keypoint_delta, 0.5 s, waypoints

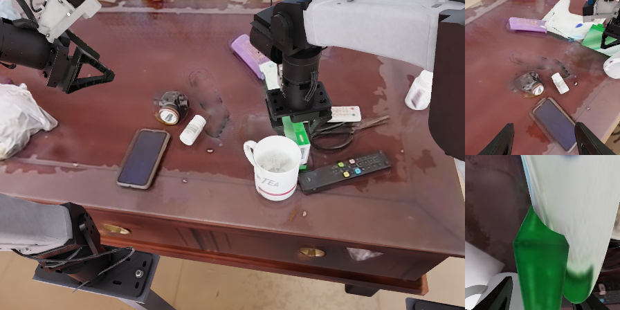R 79 500 405, 1 100 -2, 99 -1 14, 60. L -254 336 435, 57 71 41, 59 -1 -81, 63. Camera 554, -7 81 58, 100 9 0

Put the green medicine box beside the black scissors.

R500494500558499510440501493 L500500500503500496498500503
